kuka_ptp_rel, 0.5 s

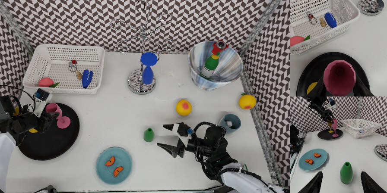R joints 20 66 10 41 -48 -11, 222 -92 136, 35 92 -18, 93 -36 -1, 71. L joints 23 72 48 -31 34 43, 318 339 137, 64 -34 -69, -50 -87 -4, 46. Camera -12 4 851, 49 -4 -87, -2 -100 3

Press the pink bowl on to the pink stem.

R: PTP_REL {A1 0.60, A2 -22.71, A3 1.94, A4 -22.11, A5 16.82, A6 5.20}
R: GRIP(94.7)
L: PTP_REL {A1 0.23, A2 0.39, A3 -0.07, A4 0.14, A5 0.66, A6 0.45}
L: GRIP(68.1)
